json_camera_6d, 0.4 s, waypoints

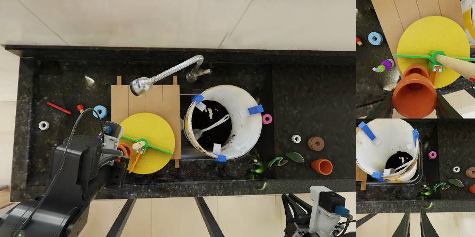R 285 207 435, -5 -50 87, 100 0 6, 16. L -172 103 461, 2 -17 99, 96 28 2, 59. Camera 692, 6 -8 -99
{"right": {"position": [0.285, 0.207, 0.435], "rotation": [0.030, -0.867, -0.497, 0.998, 0.002, 0.057], "gripper": 0.016}, "left": {"position": [-0.172, 0.103, 0.461], "rotation": [0.280, -0.946, -0.166, 0.960, 0.280, 0.024], "gripper": 0.059}}

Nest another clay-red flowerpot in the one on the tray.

{"right": {"position": [0.284, 0.206, 0.434], "rotation": [0.029, -0.866, -0.498, 0.998, -0.001, 0.059], "gripper": 0.017}, "left": {"position": [-0.171, 0.105, 0.466], "rotation": [0.266, -0.949, -0.167, 0.964, 0.264, 0.034], "gripper": 0.018}}
